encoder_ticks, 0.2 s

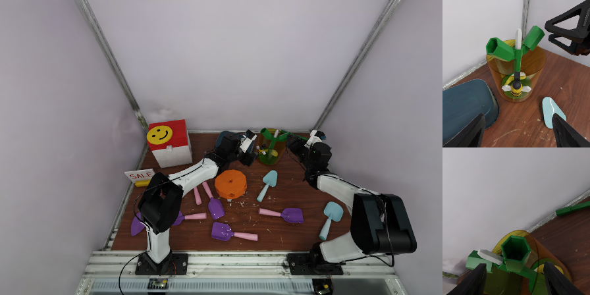R joints -1 91 48 33 -9 43, 486 -291 214, 97 12 -19, -4 -73 -68, 60. L joints -37 111 84 2 14 5, 433 -78 203, 55 -73 -41, -79 -61 4, 79. Camera -49 63 800, 64 1 -77, 0 -100 -1
2032,3086,2597,2429,1944,2535,60,1627,3310,3004,2074,2207,2102,79

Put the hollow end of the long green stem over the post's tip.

2013,3095,2673,2339,1986,2623,61,1627,3310,3004,2074,2207,2102,80
